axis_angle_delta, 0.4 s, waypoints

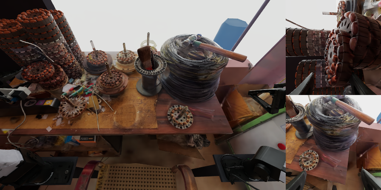R 175 -337 288, 79 19 -58, 23 -97 0, 91. L 345 543 176, 90 -42 -12, -13 1 -99, 59. Camera -26 24 549, 59 -1 -81, -1 -100 1

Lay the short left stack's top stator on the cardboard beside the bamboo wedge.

right position: 0.1 0.0 0.0; rotation: 0.24 0.15 0.96 0.8; gripper: 9.2
left position: 0.5 -0.2 0.9; rotation: 0.37 -0.73 -0.57 2.1; gripper: 5.6
